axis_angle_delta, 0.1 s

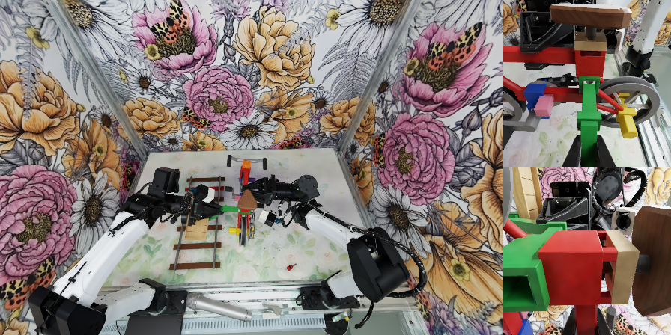R 265 -14 332, 0 99 14, -6 -14 99, 14. L 211 69 298, 0 -93 -37, -100 2 -6, 12. Camera -98 -26 885, 63 -1 -77, -3 -100 0

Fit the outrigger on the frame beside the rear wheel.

right position: 0.0 0.0 0.0; rotation: 0.80 0.14 -0.58 0.1; gripper: 0.0
left position: 0.0 -0.6 0.0; rotation: 0.98 -0.19 0.01 1.2; gripper: 0.0
